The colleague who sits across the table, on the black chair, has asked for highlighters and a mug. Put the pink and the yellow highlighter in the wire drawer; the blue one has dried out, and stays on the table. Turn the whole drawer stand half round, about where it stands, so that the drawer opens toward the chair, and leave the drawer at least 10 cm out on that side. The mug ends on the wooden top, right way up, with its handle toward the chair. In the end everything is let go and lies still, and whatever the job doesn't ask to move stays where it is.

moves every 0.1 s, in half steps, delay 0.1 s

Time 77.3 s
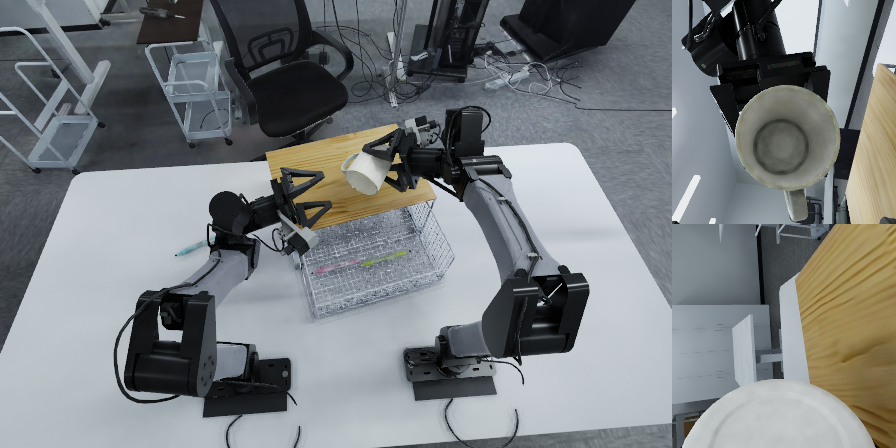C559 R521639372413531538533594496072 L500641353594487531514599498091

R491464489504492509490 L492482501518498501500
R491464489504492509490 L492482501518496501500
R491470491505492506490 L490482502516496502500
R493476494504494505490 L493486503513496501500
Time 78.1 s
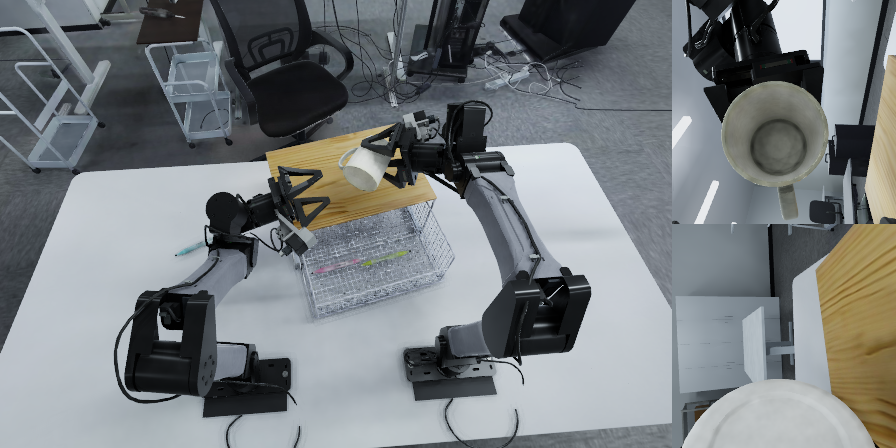C559 R519634371411527535529596499072 L499639353594485530513599507091

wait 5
L507500516497494499500
L515498533496490500500
L533494540496490500500
L546498545491490500500
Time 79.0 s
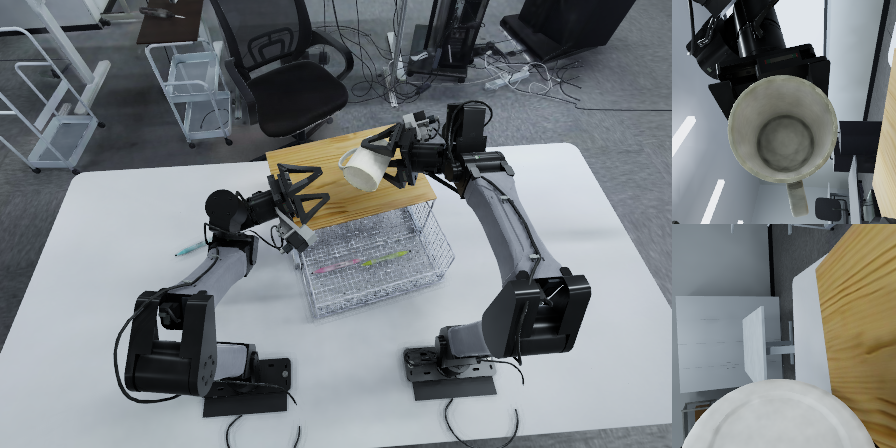C559 R519634371410528535529596498072 L499637354594485531513599510091

L558506542489492500500
L561512543487492499500
L560514541487492501500
L560514537487492501500
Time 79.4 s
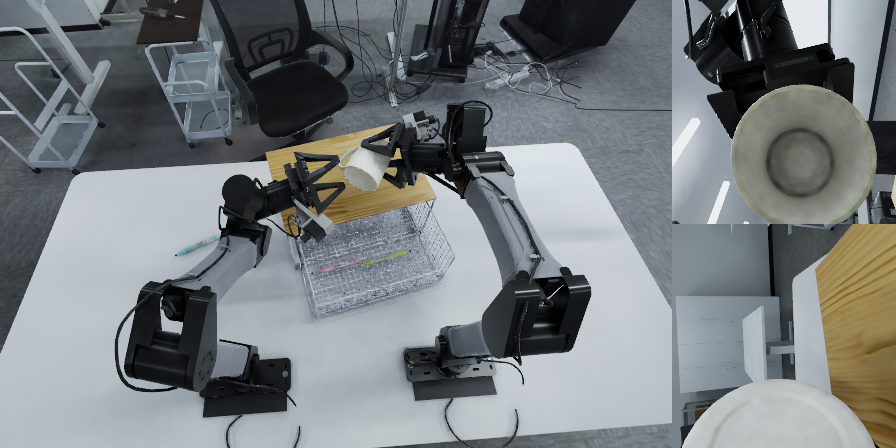C559 R519634371410528535529596498072 L508633358594484531513598511091

L556512532489494500500
L554512528489496500500
L547508521494498501500
L539508513494498501500
